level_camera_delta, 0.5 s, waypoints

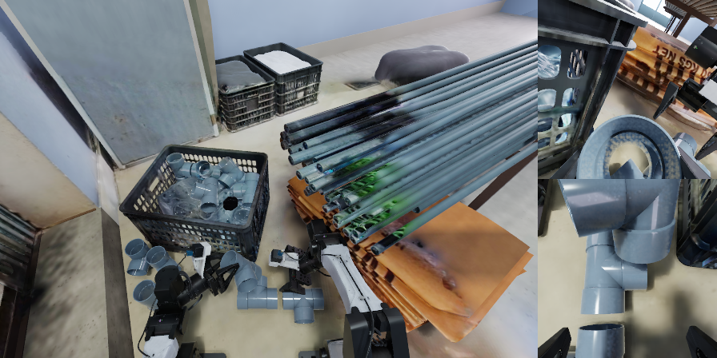R 23 753 274, -68 73 -4, 2 7 100, 94. L -143 689 290, 74 18 65, 65 -41 -63, 67. Camera 888, -2 73 68, 100 3 0

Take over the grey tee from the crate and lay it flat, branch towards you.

R446493500490491543501 L536472487514525484487
